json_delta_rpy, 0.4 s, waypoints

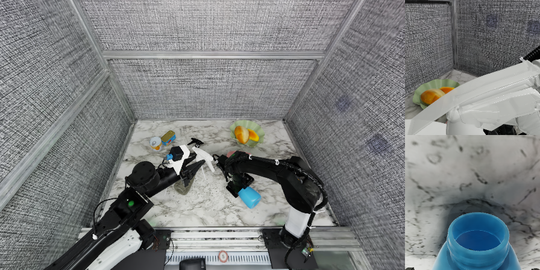R 206 -141 31, -13 -31 -94, 60 -78 17, 83. L 205 74 352, 55 -84 0, -84 -55 0, 30. Camera -55 65 796, 64 0 -77, -1 -100 0

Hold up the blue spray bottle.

{"right": {"position": {"x": 0.5, "y": 0.3, "z": 2.7}, "rotation": {"roll": 0.2, "pitch": -0.5, "yaw": -0.5}, "grip": 0.88}, "left": {"position": {"x": 0.5, "y": -0.2, "z": 0.1}, "rotation": {"roll": 0.3, "pitch": 0.3, "yaw": 0.1}, "grip": 0.01}}
